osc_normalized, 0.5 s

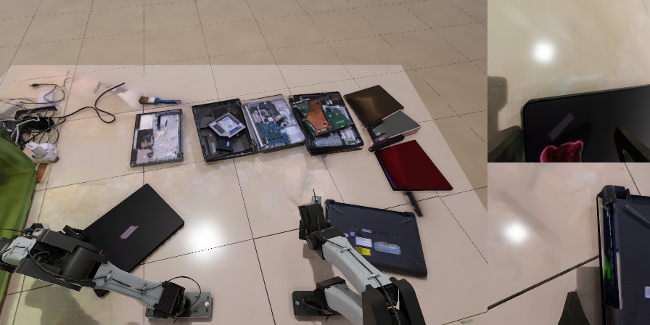R 242 -231 51, 50 -25 -83, -18 -97 18, 0. L 192 618 43, 54 -6 -84, 64 -62 46, 87. Camera -99 30 948, 57 -1 -82, -1 -100 0

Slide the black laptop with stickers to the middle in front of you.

[0.000, 0.000, 0.000, 0.000, 0.000, 0.000, 1.00, 0.058, -0.074, -0.059, 0.061, 0.109, -0.061, -0.86]
